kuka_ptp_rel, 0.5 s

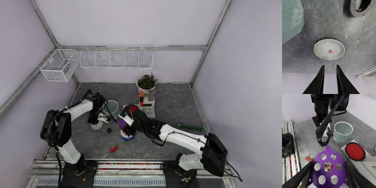R joints 57 75 51 -12 -5 -3, 211 32 194, 39 72 -57, 88 -48 -1, 75. L joints -14 100 66 -59 -15 75, 291 277 65, 1 27 -96, -100 0 0, 26. Camera -132 -64 886, 64 0 -77, 0 -100 0

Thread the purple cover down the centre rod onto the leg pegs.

R: PTP_REL {A1 -6.96, A2 2.69, A3 2.14, A4 -2.59, A5 -13.28, A6 -11.03}
R: GRIP(33.7)
L: GRIP(25.4)
